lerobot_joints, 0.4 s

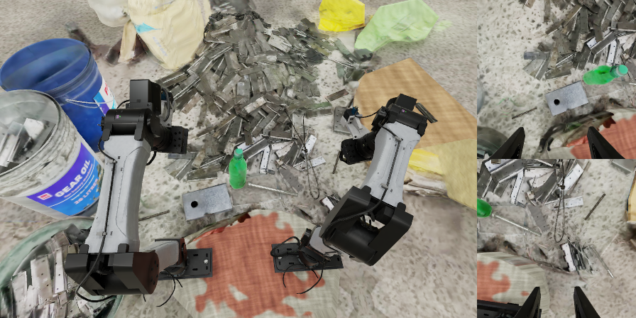R joints -35 79 76 -74 -12 -42, 241 -326 341, 30 5 -95, 14 -99 -1, 35. L joints -2 71 81 -73 4 5, 278 180 400, 45 -8 -89, -15 -99 1, 67. Camera -119 21 959, 51 -3 -86, -6 -100 0
{"right_j1.pos": -35.2, "right_j2.pos": 78.7, "right_j3.pos": 75.9, "right_j4.pos": -74.4, "right_j5.pos": -12.3, "right_j6.pos": -42.3, "right_grip.pos": 37, "left_j1.pos": -1.9, "left_j2.pos": 71.4, "left_j3.pos": 80.9, "left_j4.pos": -72.7, "left_j5.pos": 3.6, "left_j6.pos": 5.4, "left_grip.pos": 71}

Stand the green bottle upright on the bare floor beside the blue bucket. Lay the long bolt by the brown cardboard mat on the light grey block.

{"right_j1.pos": -43.6, "right_j2.pos": 85.8, "right_j3.pos": 69.8, "right_j4.pos": -67.2, "right_j5.pos": -13.4, "right_j6.pos": -60.9, "right_grip.pos": 36, "left_j1.pos": -10.2, "left_j2.pos": 68.8, "left_j3.pos": 73.5, "left_j4.pos": -64.5, "left_j5.pos": 1.3, "left_j6.pos": 0.9, "left_grip.pos": 70}
